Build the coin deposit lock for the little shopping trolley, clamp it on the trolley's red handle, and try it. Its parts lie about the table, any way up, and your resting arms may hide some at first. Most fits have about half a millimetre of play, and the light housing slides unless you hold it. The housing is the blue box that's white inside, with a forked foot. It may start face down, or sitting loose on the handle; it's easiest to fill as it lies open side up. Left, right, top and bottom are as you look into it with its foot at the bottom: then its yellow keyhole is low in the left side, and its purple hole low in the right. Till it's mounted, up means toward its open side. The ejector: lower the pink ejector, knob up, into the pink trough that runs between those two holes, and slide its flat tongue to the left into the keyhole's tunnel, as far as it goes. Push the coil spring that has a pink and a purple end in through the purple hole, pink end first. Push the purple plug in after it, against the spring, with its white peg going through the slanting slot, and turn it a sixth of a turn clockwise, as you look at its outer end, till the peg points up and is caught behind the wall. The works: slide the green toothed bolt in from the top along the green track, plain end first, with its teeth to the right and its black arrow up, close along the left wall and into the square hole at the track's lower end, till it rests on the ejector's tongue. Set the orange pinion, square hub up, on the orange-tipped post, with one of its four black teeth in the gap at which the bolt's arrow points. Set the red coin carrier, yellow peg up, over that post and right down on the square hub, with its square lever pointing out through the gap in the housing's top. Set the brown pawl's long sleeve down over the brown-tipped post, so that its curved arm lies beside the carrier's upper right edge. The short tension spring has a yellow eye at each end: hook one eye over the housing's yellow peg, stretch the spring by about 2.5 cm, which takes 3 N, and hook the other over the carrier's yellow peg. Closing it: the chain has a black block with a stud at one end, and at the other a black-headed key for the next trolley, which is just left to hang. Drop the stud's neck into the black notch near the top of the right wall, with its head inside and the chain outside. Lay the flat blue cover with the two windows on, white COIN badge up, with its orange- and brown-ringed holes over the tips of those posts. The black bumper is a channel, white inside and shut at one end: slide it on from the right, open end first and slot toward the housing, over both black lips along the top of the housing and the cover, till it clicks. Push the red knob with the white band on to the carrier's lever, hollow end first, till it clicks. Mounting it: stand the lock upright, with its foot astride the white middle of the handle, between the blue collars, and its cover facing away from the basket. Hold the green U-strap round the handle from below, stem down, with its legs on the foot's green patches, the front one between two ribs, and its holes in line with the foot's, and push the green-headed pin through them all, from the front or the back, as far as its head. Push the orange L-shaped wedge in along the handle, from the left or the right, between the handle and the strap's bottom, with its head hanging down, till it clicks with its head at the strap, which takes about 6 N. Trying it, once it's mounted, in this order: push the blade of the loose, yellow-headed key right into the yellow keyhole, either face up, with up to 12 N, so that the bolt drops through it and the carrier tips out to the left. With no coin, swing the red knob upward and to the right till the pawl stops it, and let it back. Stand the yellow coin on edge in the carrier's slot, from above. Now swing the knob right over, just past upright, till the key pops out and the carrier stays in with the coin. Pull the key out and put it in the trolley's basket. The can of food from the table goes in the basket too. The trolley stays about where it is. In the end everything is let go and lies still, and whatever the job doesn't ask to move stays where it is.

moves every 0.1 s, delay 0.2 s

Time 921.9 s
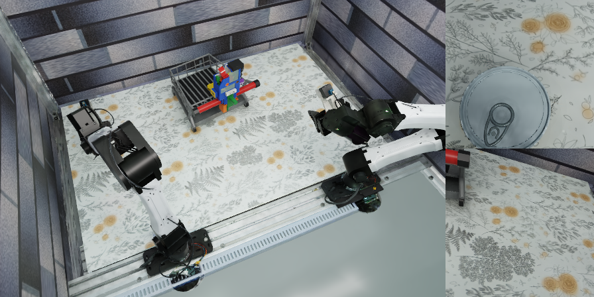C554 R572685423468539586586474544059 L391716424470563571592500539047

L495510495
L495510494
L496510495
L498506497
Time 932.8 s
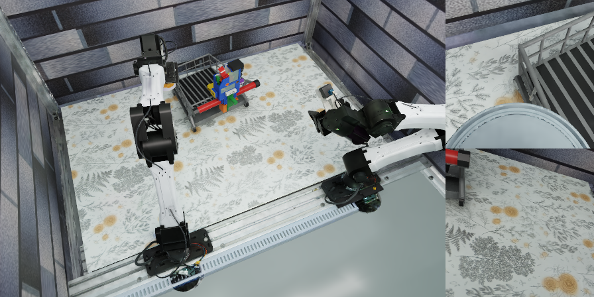C554 R572685423468539586586474544059 L449691469500572570600496505071

L524469533512503505490
L529468536513503505490
L522469531513502505490
L524473530513502505490
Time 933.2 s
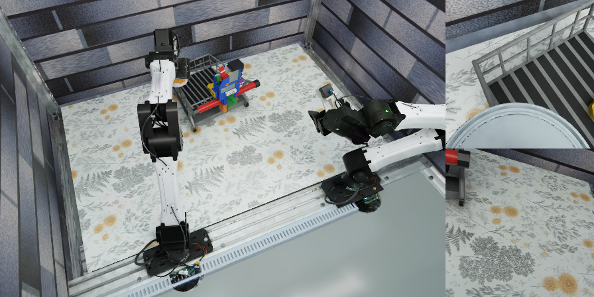C554 R572685423468539586586474544059 L460690474505572569600495498071

L525476531513502505490
L529478535514503504490
L520477531514501504490
L513485535514500504490
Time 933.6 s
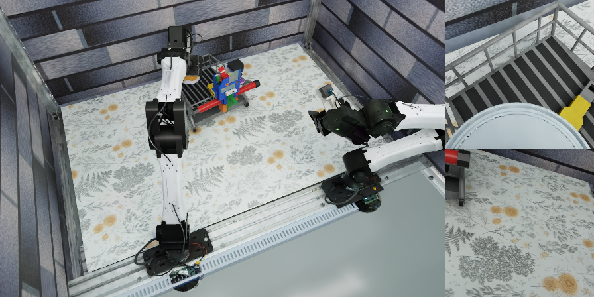C554 R572685423468539586586474544059 L471692478509572569600496492071

L505492540514498504490
L500488540515498504490
L498492542515497504490
L497488542516497504490
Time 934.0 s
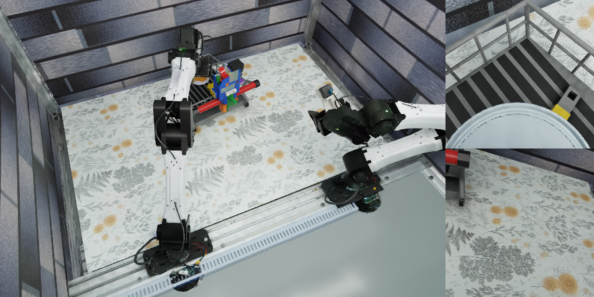C554 R572685423468539586586474544059 L477699482511573567599495489071

L497479541518497504490
L498479538518497504490
L499479535518497504490
L500477536518498503490
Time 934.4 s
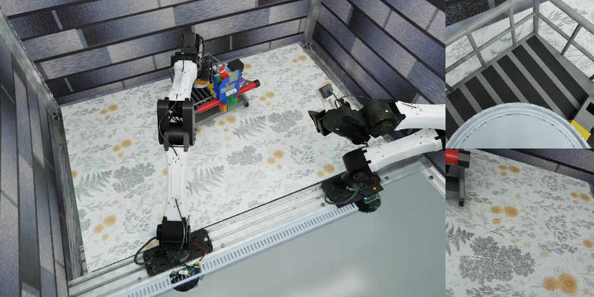C554 R572685423468539586586474544059 L477706486510575566599495490071

L500475534518498503490
L499473533518498503490
L498473530518498503490
L498475529517498504490
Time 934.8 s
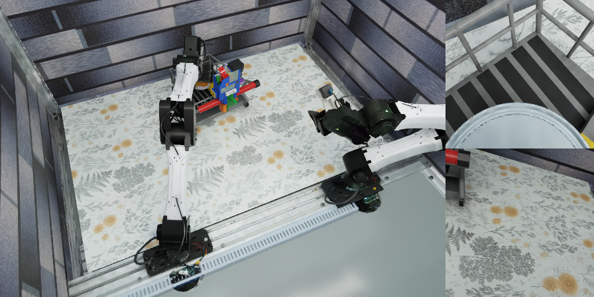C554 R572685423468539586586474544059 L477710489510574566599495490071

L499478529517498504490
L499481528516498504490
L499483527516498504490
L498482525515498504490
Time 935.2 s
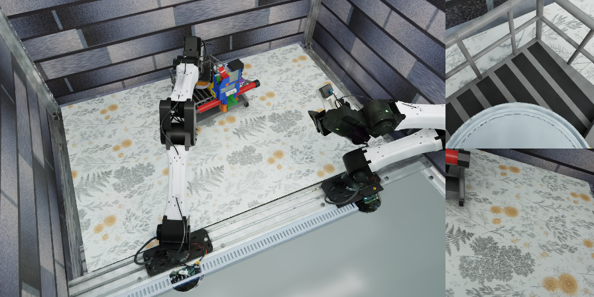C554 R572685423468539586586474544059 L477710490510573568599496490071

L497482523514498504490
L497482521513498504490
L497482521512498504490
L497482521512498504490
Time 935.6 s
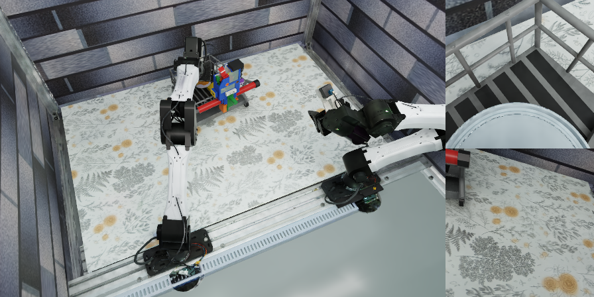C554 R572685423468539586586474544059 L478710491510571570599496490071

L497482520512498504490
L497482519512498503490
L498482517511498503490
L498483514509499502490
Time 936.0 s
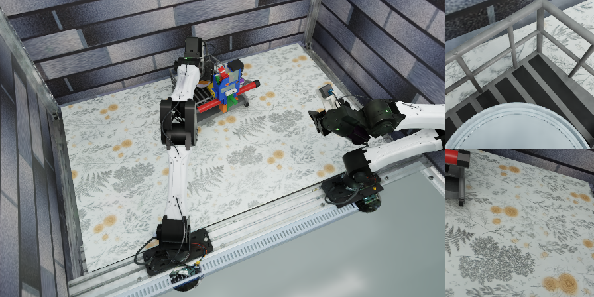C554 R572685423468539586586474544059 L477710493508569572600498491071

L499483511508500501490
L500483507506501500490
L501485504505501500490
L501489502
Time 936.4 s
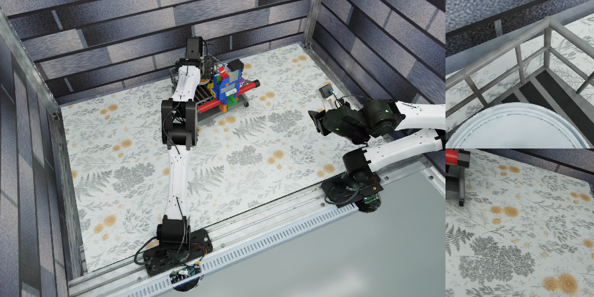C554 R572685423468539586586474544059 L477709496506566575600500492071

L500491500
L500493499
L500494498
L500494498
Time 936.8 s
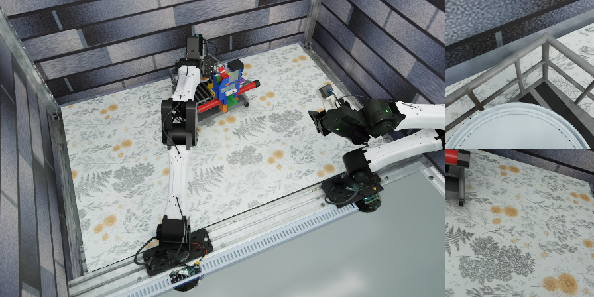C554 R572685423468539586586474544059 L477708497506564577600501492071

L500494498
L500494498
L500495498
L500495498
L499495499
L499495499
L500498499
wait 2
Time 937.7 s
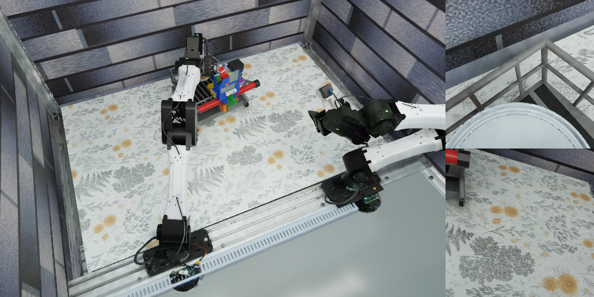C554 R572685423468539586586474544059 L477706497506563577600501492071

L499502499
L499502499
L500504500
L500507501500500499490
L500510501
L500512501
L501510502
L501506503
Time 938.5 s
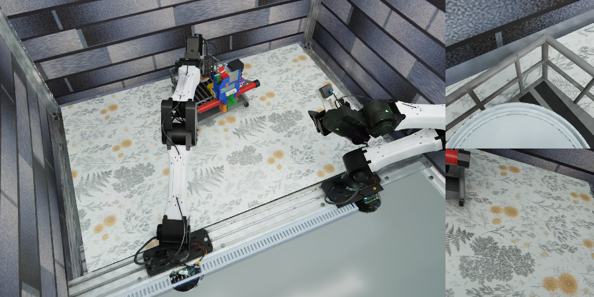C554 R572685423468539586586474544059 L477709496506564576600501492071

L501503503
L502501503
L502501503
L501502503502500499490
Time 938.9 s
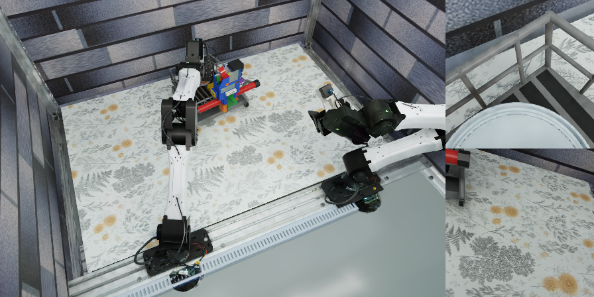C554 R572685423468539586586474544059 L477712496506565576600501492071

L501505503
L501504502
L501504502
L500504502
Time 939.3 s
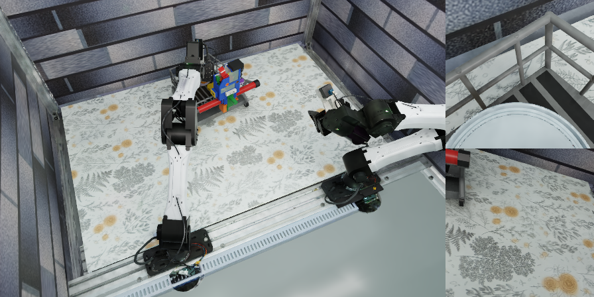C554 R572685423468539586586474544059 L477712496506564577600501491071

L500504501
L501504501
L501504501
L501504501
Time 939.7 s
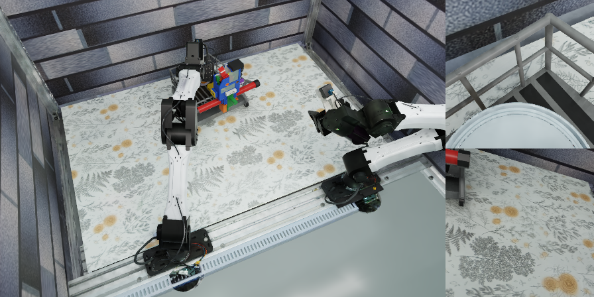C554 R572685423468539586586474544059 L477712496506563577600501491071

L501504501
L501504500
L501504500
L500504500
L500504500
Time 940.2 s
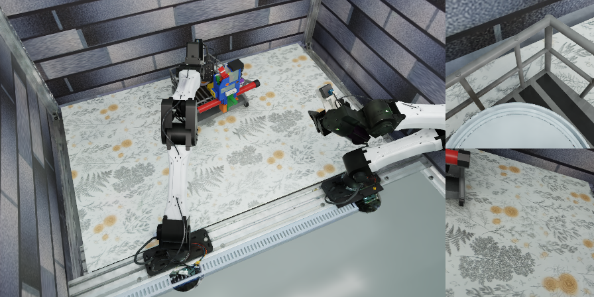C554 R572685423468539586586474544059 L477712497506563577600501491071

L500503500
L501504500
L500504500
L500503500
L500503500
L501503500
L500503500
L500503500
L500503500
L501503500
L500503500
L500503500
L500503500
L500503500499500501515
L500503500499500501515
L499503500499499501513
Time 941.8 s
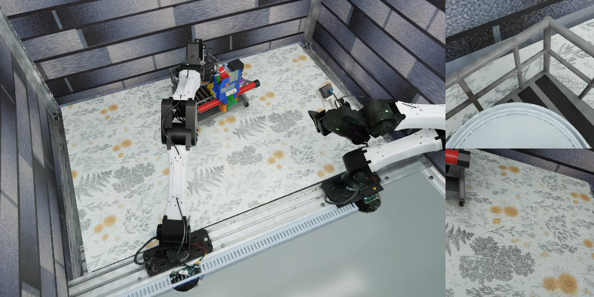C554 R572685423468539586586474544059 L477712497507563578600500491072

L498510497497499501500
L498514496496499501500
L498514496496499501500
L498514496496499501500
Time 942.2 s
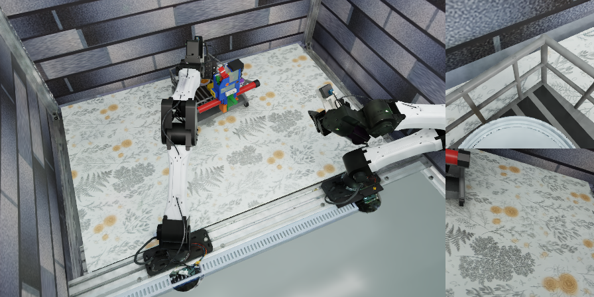C554 R572685423468539586586474544059 L477709498507561579600500491085

L499513496496500501500
L499513496496500501500
L499512497497500501500
L499510498
L499506499
hold
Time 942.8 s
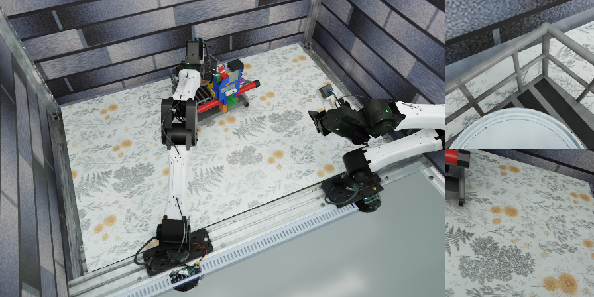C554 R572685423468539586586474544059 L477712497507563577600500491085

L499498500
L500497500
L500497500
L500495501
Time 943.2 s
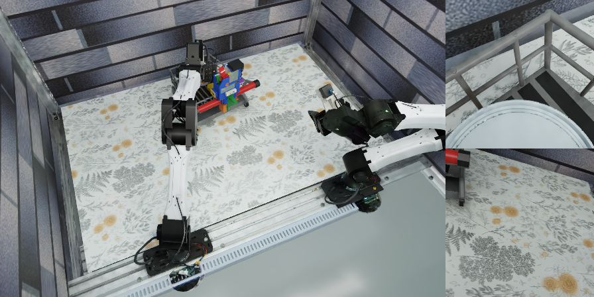C554 R572685423468539586586474544059 L477714496507564576600500491085

L500495501
L500495501
L500495501
L500495501
L500495501
L500495501
L500495501
L500496501
L501496501
L501496501
L500496501
L500496501
L500496501
L500496501
L500485493
L499473485
L496457475
L493440470
L489431465
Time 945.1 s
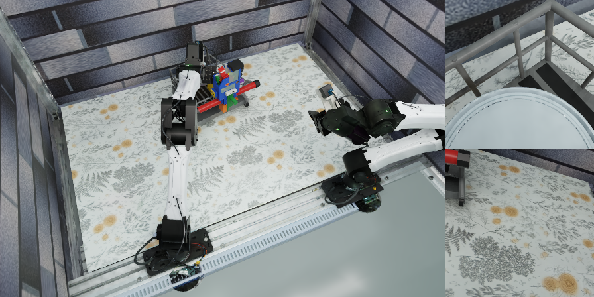C554 R572685423468539586586474544059 L477711493506565576600500491085

L487433461
L481455457497499500500
L478477454493499500500
L478494453491499500500
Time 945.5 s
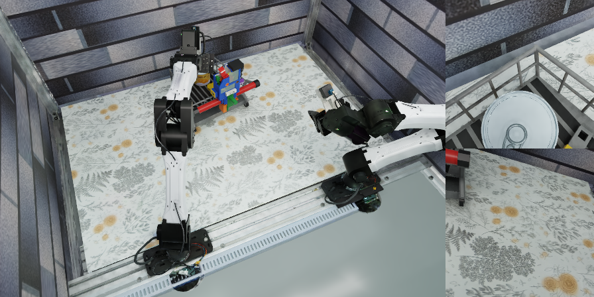C554 R572685423468539586586474544059 L474687484505559581600502492085

L486503466492500500500
L489501466493500499500
L489497463495500499500
L486495454494499499500
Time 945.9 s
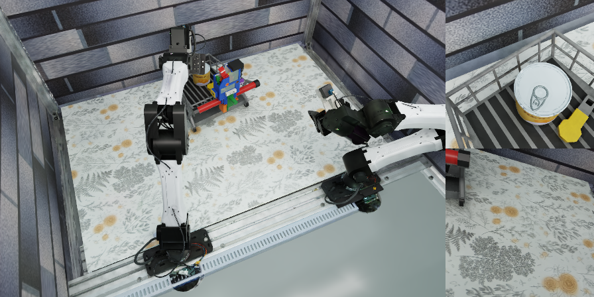C554 R572685423468539586586474544059 L468684474503563578600502495085

L488491465496500499500
L489490465497500499500
L490495462496500499500
L488501453494499499500
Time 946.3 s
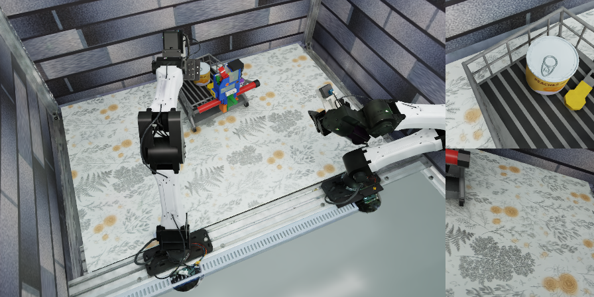C554 R572685423468539586586474544059 L463680463501564576600502496085

L491499465496500499500
L492497464496500499500
L493500461496500499500
L491504453494500498500
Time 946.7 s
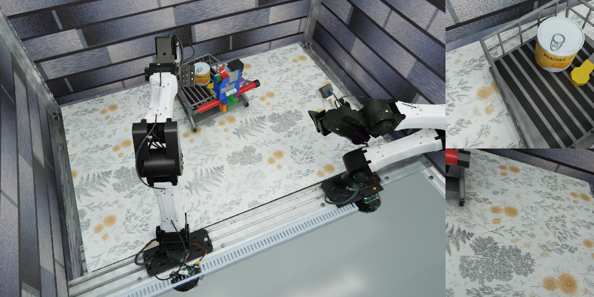C554 R572685423468539586586474544059 L460678452499566575600503498085

L493502463495500498500
L494500463496500498500
L496504460495500498500
L494509451493499498500
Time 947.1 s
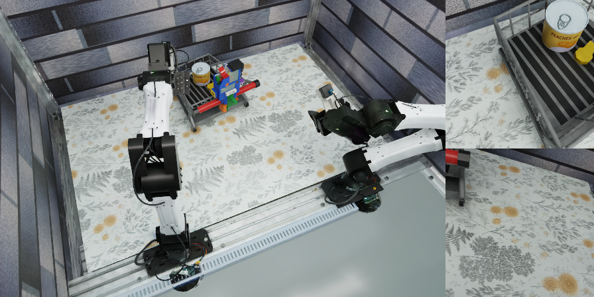C554 R572685423468539586586474544059 L457676441498566575600503500085

L496506462494500498500
L497505462495500498500
L498509460494500498500
L497513451493499497500
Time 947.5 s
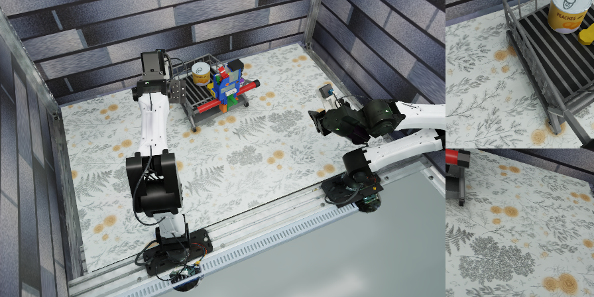C554 R572685423468539586586474544059 L454675430497567574600503502085

L498509462494500497500
L499509462494500497500
L500512460494500497500
L500517451492500497500
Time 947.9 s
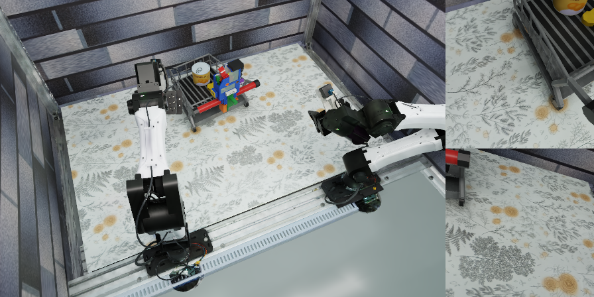C554 R572685423468539586586474544059 L452675419495568573600503504085

L502513461493500497500
L503512462494500497500
L504516459493500496500
L502521451492500496500
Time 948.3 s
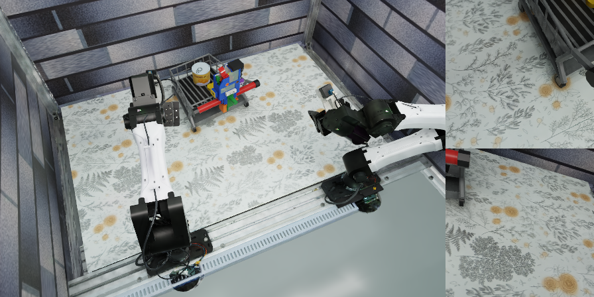C554 R572685423468539586586474544059 L452675407494569572600503506085

L504515462493500496500
L506516462494501496500
L507519460493501496500
L505523454492500495500
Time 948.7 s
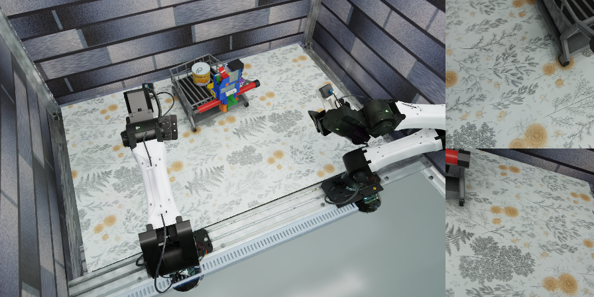C554 R572685423468539586586474544059 L451677396493570571600503508085

L507517463493501495500
L508517469494501495500
L510519473493502495500
L508520474493502495500
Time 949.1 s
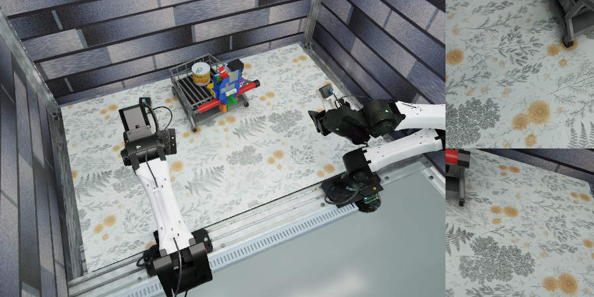C554 R572685423468539586586474544059 L450678384491570570599503511085

L508518476494502495500
L508515480495502495500
L509515483495502495500
L509513485495502495500
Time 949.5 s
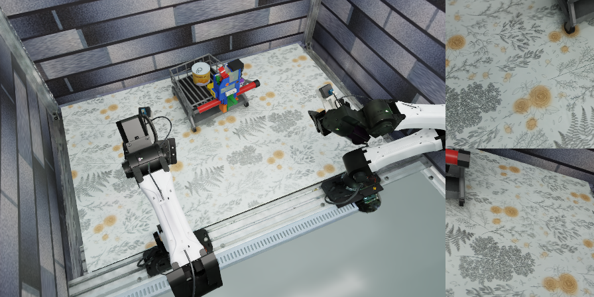C554 R572685423468539586586474544059 L450681378490572569599503512085

L509513486495502495500
L508513486495502495500
L508513486496502494500
L508512489496502494500
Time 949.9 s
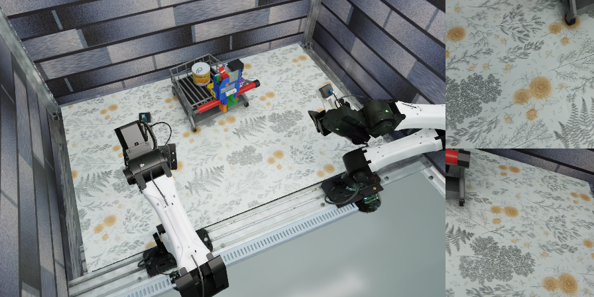C554 R572685423468539586586474544059 L451682375490573568599503512085

L509510492496502495500
L510509495496503495500
L509509496497502495500
L508508496497502495500
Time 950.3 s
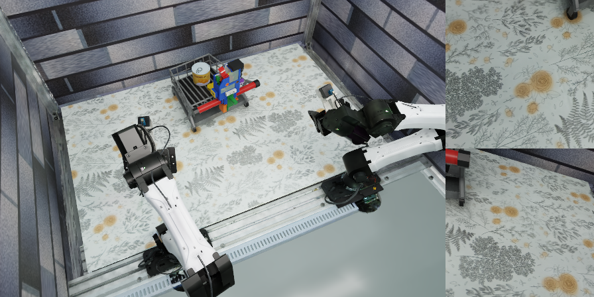C554 R572685423468539586586474544059 L450683373490573567599502513085

L508508496497502495500
L507507497497502496500
L505505498498501497500
L503503499
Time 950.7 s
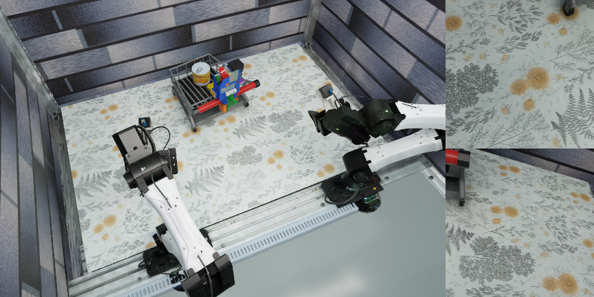C554 R572685423468539586586474544059 L452684372493574566599500512085

L502502500
hold
hold
hold
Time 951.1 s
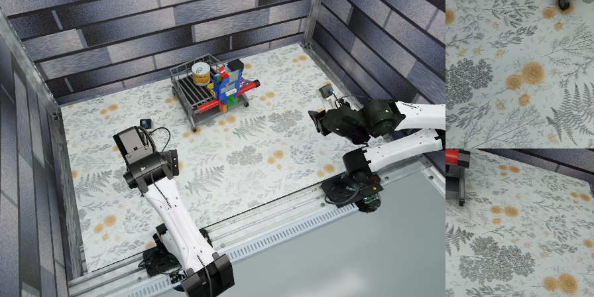C554 R572685423468539586586474544059 L453685372494575565599498511085

hold
hold
hold
hold
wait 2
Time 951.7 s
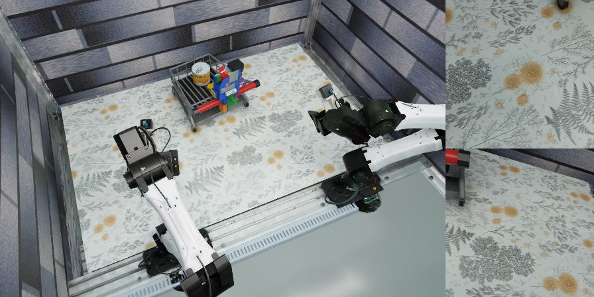C554 R572685423468539586586474544059 L453685372495575565599498511085

hold
hold
hold
hold
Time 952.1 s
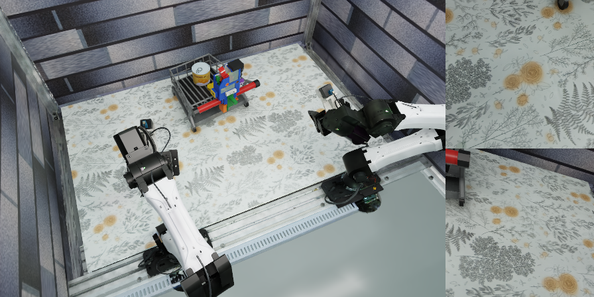C554 R572685423468539586586474544059 L453685372495575565599498511085

hold
hold
hold
hold
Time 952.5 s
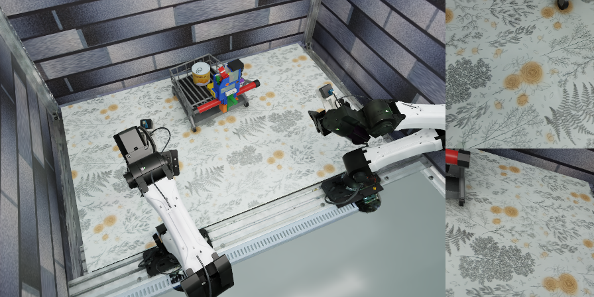C554 R572685423468539586586474544059 L453685372495575565599498511085

done
